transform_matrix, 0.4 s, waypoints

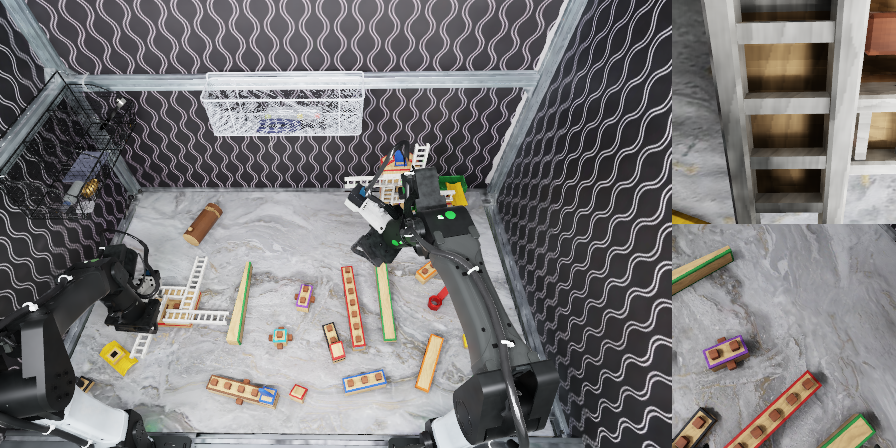R 360 -159 280, 41 56 -72, 82 -58 2, 70. L 255 354 57, -2 0 -100, -6 -100 0, 31. Camera -101 -108 914, 62 1 -79, 1 -100 -1
right matrix: 0.406 0.815 0.413 0.360 0.594 -0.579 0.558 -0.159 0.694 0.019 -0.720 0.280; gripper: 0.070
left matrix: 0.998 -0.058 -0.018 0.255 -0.059 -0.998 -0.003 0.354 -0.018 0.004 -1.000 0.057; gripper: 0.031

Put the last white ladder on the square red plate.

right matrix: 0.406 0.815 0.414 0.360 0.594 -0.580 0.558 -0.159 0.695 0.019 -0.719 0.280
left matrix: 0.998 -0.054 -0.016 0.257 -0.054 -0.999 -0.006 0.350 -0.016 0.006 -1.000 0.053; gripper: 0.000
